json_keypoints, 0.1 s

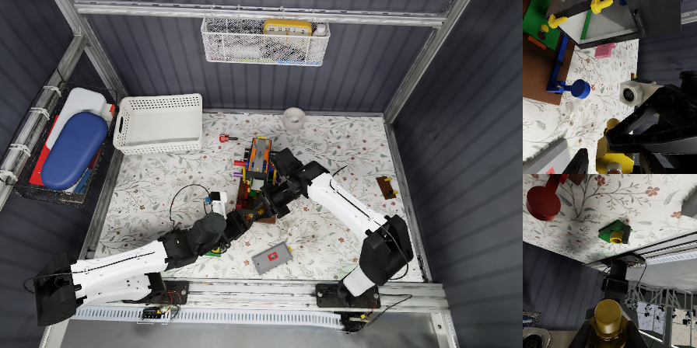R 204 -6 180, -28 69 -67, -82 -53 -21, 26. L 195 9 179, 58 -69 -43, 10 -47 88, 41. Camera -100 -15 981, 48 -1 -88, 2 -100 2
{"right": {"points": [237.6, -88.9, 259.9, 223.0, 6.0, 184.5, 185.7, -18.3, 174.8]}, "left": {"points": [125.2, 91.1, 230.8, 198.3, -5.6, 205.5, 192.3, 23.1, 152.0]}}

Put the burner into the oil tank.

{"right": {"points": [237.6, -89.0, 260.0, 212.5, -0.8, 181.9, 196.1, -11.5, 177.6]}, "left": {"points": [125.8, 91.8, 229.6, 197.2, -1.8, 197.5, 193.2, 19.2, 158.4]}}
